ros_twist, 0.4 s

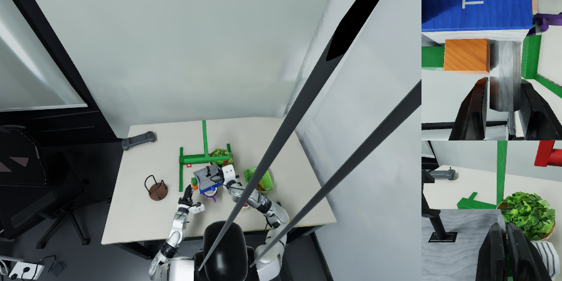R 394 -21 224, 89 35 -30, 36 -93 -1, 5. L 341 125 157, 97 -23 -9, -10 -3 -100, 24. Camera -59 41 1023, 62 -3 -78, -6 -100 -1

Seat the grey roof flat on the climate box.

right_twist: {linear: {x: -0.001, y: -0.006, z: 0.007}, angular: {x: 0.00, y: 0.00, z: 0.00}}
right_gripper: {position: 0.000}
left_twist: {linear: {x: 0.001, y: -0.002, z: -0.001}, angular: {x: -0.01, y: -0.02, z: -0.03}}
left_gripper: {position: 0.000}
